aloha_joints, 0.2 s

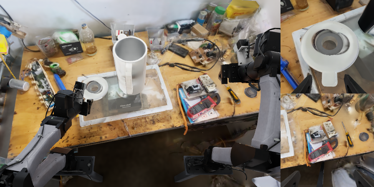R joints -13 77 100 -84 -4 -12, 278 -355 317, 47 -2 -88, 1 -100 3, 92. L joints -9 53 22 -9 6 4, 282 255 105, 74 -21 -64, -27 -96 0, 57. Camera -127 9 903, 49 -1 -87, -1 -100 1
[-0.153, 0.923, 0.389, -0.156, 0.099, 0.069, 0.62, -0.220, 1.345, 1.743, -1.472, -0.078, -0.217, 1.00]

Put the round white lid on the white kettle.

[-0.140, 0.968, 0.362, -0.103, 0.137, 0.098, 0.61, -0.220, 1.345, 1.743, -1.472, -0.078, -0.217, 1.00]
